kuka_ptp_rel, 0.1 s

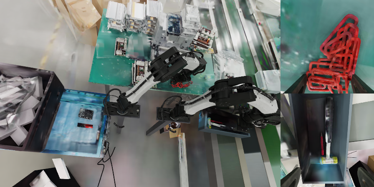R joints -95 100 78 -64 1 3, -29 -482 103, -1 -6 -100, -99 14 1, 93. L joints -58 123 89 -55 -6 -79, 230 -179 15, 9 4 -100, 36 -93 0, 74. Camera -263 169 875, 40 -12 -91, 6 -99 16

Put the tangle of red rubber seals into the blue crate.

R: GRIP(93.9)
L: PTP_REL {A1 -0.05, A2 -1.00, A3 1.87, A4 -3.19, A5 0.00, A6 -0.05}
L: GRIP(66.8)
